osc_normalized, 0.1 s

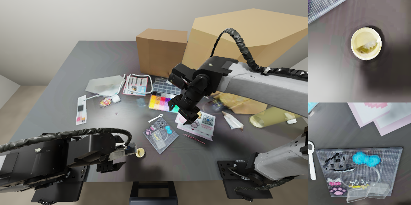R 215 -112 126, -16 18 -97, -77 -63 1, 83. L 70 130 87, 6 -43 -90, -99 -14 0, 71. Camera 51 3 541, 50 -1 -87, -1 -100 1

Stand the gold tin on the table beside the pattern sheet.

[0.034, 0.005, -0.045, -0.046, -0.073, -0.019, -0.77, 0.009, -0.070, -0.038, 0.000, 0.000, 0.000, -0.50]
